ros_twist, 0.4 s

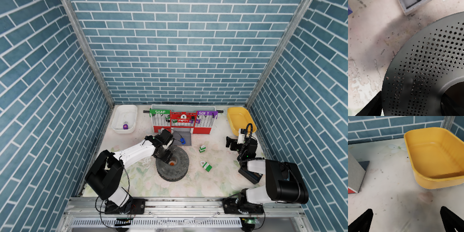R 364 -344 81, 89 -5 -45, -9 -99 -7, 94. L 254 115 66, 21 -13 -97, -49 -87 1, 75. Camera -126 60 893, 64 -1 -77, 0 -100 1

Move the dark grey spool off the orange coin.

right_twist: {linear: {x: -0.011, y: 0.045, z: 0.020}, angular: {x: -0.06, y: -0.02, z: -0.08}}
right_gripper: {position: 0.054}
left_twist: {linear: {x: -0.013, y: 0.015, z: 0.055}, angular: {x: 0.07, y: 0.06, z: 0.00}}
left_gripper: {position: 0.035}
